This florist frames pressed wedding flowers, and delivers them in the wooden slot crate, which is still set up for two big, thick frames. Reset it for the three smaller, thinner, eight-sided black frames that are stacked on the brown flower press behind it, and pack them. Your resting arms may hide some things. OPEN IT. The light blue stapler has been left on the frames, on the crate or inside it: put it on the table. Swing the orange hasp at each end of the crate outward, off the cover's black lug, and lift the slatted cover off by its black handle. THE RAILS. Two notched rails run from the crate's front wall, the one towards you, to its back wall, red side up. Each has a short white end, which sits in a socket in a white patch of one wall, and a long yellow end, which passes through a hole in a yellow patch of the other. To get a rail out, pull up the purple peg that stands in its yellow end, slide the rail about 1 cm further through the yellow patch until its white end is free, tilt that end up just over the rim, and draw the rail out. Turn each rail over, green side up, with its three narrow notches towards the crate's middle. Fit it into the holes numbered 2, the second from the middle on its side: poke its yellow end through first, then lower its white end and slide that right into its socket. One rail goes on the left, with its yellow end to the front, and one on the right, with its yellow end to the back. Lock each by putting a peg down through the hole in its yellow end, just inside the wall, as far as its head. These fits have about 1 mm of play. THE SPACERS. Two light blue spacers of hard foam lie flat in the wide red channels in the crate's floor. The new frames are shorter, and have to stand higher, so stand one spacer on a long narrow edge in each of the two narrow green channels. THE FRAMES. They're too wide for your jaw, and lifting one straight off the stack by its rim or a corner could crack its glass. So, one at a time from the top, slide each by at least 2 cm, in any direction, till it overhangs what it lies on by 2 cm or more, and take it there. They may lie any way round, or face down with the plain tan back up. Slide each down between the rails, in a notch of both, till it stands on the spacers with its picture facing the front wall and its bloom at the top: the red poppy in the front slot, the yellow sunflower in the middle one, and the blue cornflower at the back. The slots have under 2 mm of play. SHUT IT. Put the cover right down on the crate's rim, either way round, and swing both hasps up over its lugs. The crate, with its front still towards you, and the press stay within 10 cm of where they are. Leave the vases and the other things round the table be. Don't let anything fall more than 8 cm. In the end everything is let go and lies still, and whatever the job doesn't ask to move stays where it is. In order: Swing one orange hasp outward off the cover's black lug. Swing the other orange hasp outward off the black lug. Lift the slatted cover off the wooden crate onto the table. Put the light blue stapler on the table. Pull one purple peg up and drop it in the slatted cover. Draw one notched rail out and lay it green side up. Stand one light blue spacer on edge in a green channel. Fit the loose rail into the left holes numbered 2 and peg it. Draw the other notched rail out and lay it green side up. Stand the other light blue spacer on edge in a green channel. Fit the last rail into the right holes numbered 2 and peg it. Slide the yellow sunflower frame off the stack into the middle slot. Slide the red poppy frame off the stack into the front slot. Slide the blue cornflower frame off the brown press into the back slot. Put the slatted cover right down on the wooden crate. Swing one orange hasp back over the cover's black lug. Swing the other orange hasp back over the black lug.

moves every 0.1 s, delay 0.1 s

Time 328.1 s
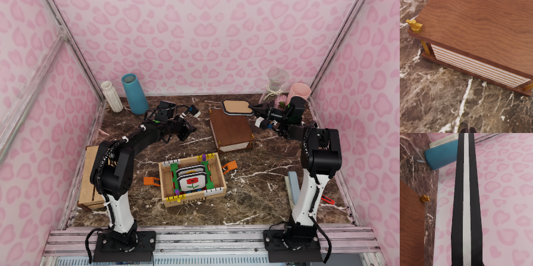C556 R549691411408498538515407533012 L491709391568565535548497412003

R484479488480502507490 L466438489511509499500
R485480488481502506490 L468438487512509498500
R485480487481502506490 L468439483512509497500
R485480487481502506490 L468441480511509496500
R486481486481503506490 L471443480511509496500
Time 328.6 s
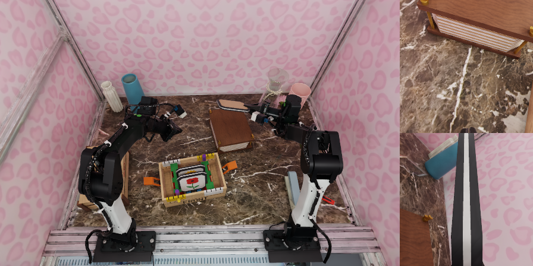C556 R543687409409501540522418552012 L476702385567569528543496410003

R486481486481503506490 L473443478511509495500
R486482485480503506490 L474443475511509495500
R487482485481502506490 L476445473511508494500
R485482483479503507490 L485450482512507494500
R483482481477503508490 L495457491513506495500
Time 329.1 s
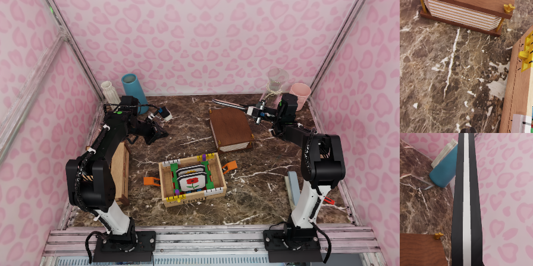C556 R537684405410505543530435570012 L463694374569570522537492407003

R482482478475504508490 L502462498514505495500
R482480478474504509490 L502463502514503495500
R484481477474505509490 L502463504514502495500
R485483477473505509490 L502463505514502495500
R486486476473506508490 L501466505513501496500
